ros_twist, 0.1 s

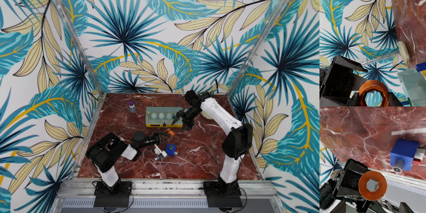R 286 -55 202, -27 59 -76, -39 -79 -47, 64. L 248 -8 160, 26 -96 1, 31 8 -95, 34. Camera -106 55 889, 62 -1 -78, 0 -100 1

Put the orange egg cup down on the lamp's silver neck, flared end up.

right_twist: {linear: {x: -0.010, y: 0.013, z: -0.030}, angular: {x: -0.01, y: 0.05, z: 0.00}}
right_gripper: {position: 0.064}
left_twist: {linear: {x: 0.003, y: 0.001, z: 0.000}, angular: {x: 0.00, y: 0.00, z: 0.00}}
left_gripper: {position: 0.028}
